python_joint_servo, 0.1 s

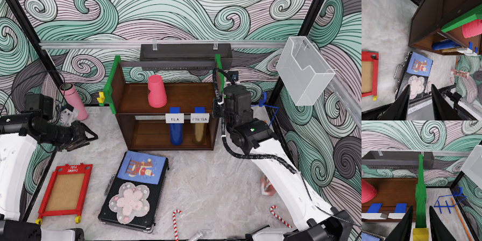R joints 23 77 80 -25 22 7, 401 -205 386, 94 -2 -33, -2 -100 1, 33. L joints 7 78 88 -76 29 -13, 293 258 298, 42 -43 -80, 12 -85 52, 40. Camera -127 -54 880, 65 0 -76, -1 -100 -1
right.servo_j([0.405, 1.347, 1.395, -0.432, 0.381, 0.130])
right.gripper.move(0.033)
left.servo_j([0.116, 1.368, 1.543, -1.326, 0.502, -0.234])
left.gripper.move(0.040)

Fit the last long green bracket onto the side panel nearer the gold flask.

right.servo_j([0.425, 1.308, 1.388, -0.471, 0.397, 0.134])
left.servo_j([0.043, 1.240, 1.286, -1.085, 0.249, 0.145])
left.gripper.move(0.049)
